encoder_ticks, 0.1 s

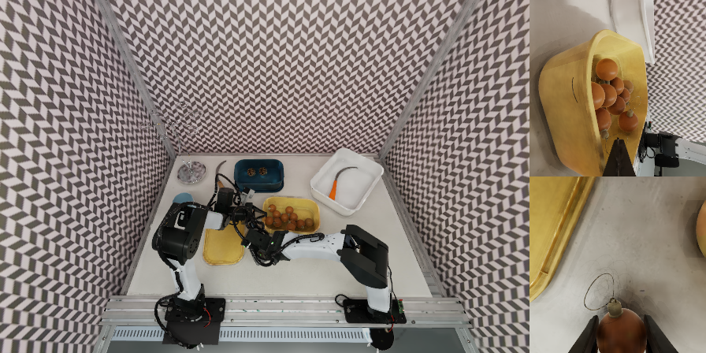R joints 68 114 75 -31 15 35, 202 83 24, 34 21 -92, 51 -86 0, 36. L joints -13 107 43 24 61 -41, 336 74 77, 16 -94 -31, -17 -34 92, 0. Camera -111 64 882, 63 1 -78, 1 -100 0
2823,3350,2906,1693,2216,2445,36,1895,3260,2541,2323,2737,1583,0

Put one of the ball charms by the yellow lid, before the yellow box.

2823,3352,2907,1692,2218,2446,31,1895,3263,2537,2297,2721,1585,0
